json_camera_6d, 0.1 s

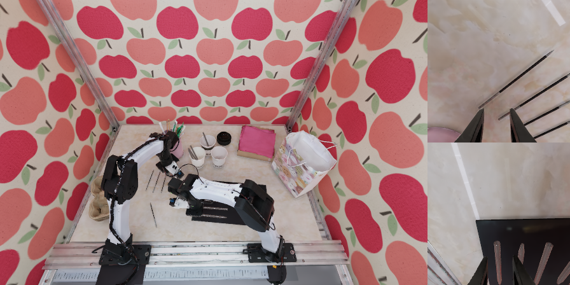R -71 313 829, 6 65 75, 13 -75 64, 26. L -226 158 956, 5 68 73, -70 54 -46, 28. Camera 890, 1 -63 -78
{"right": {"position": [-0.071, 0.313, 0.829], "rotation": [-0.989, -0.057, 0.134, 0.131, -0.755, 0.643], "gripper": 0.026}, "left": {"position": [-0.226, 0.158, 0.956], "rotation": [0.709, 0.489, -0.508, -0.704, 0.540, -0.461], "gripper": 0.028}}

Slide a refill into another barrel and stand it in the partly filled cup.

{"right": {"position": [-0.050, 0.316, 0.829], "rotation": [-0.981, 0.032, 0.192, 0.098, -0.773, 0.627], "gripper": 0.026}, "left": {"position": [-0.226, 0.158, 0.956], "rotation": [0.709, 0.489, -0.508, -0.704, 0.540, -0.462], "gripper": 0.029}}
